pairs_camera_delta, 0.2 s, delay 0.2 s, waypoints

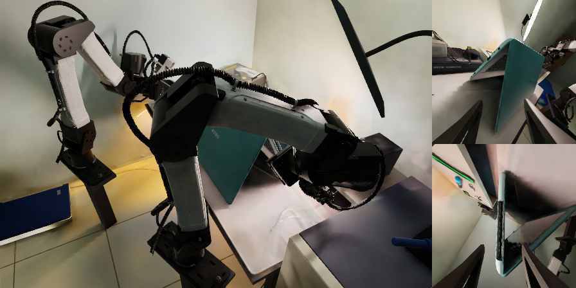R 163 25 681, -11 -11 99, -79 61 -2, 59. L -116 -165 955, 96 24 -16, -22 22 -95, 65. Camera 632, 0 -76 -65

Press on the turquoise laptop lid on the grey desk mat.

done
